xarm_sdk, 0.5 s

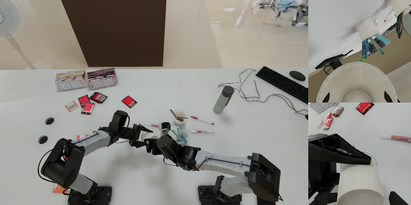R 217 8 146, 61 54 -58, 23 -82 -52, 80. L 245 29 123, -3 -91 -40, 78 -27 56, 63. Camera -128 7 976, 57 -1 -82, -1 -100 0
right.set_servo_cartesian([217.3, 8.4, 146.0, -138.4, -38.6, -13.4])
right.set_gripper_position(715)
left.set_servo_cartesian([244.7, 29.0, 123.0, 125.7, 46.3, 25.7])
left.set_gripper_position(564)

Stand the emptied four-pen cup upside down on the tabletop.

right.set_servo_cartesian([219.8, 9.3, 145.8, -138.3, -38.6, -13.0])
right.set_gripper_position(719)
left.set_servo_cartesian([244.6, 29.0, 122.8, 125.6, 46.3, 25.6])
left.set_gripper_position(544)
